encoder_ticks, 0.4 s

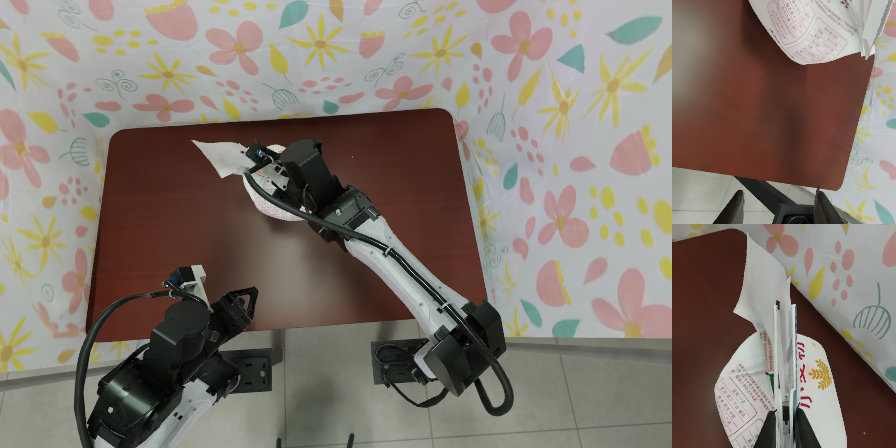R joints 35 96 85 -26 -4 -19, 392 64 260, 60 52 -60, 75 -62 22, 10. L joints -33 32 52 -65 1 -63, 150 133 237, 59 -39 -71, 29 -71 64, 39. Camera 74 -37 909, 30 -1 -95, -6 -100 -1
2450,3139,3010,1748,2007,1830,10,1673,2417,2637,1312,2054,1326,39

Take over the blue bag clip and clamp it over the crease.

2446,3135,3002,1737,2004,1829,0,1673,2417,2637,1312,2054,1326,40
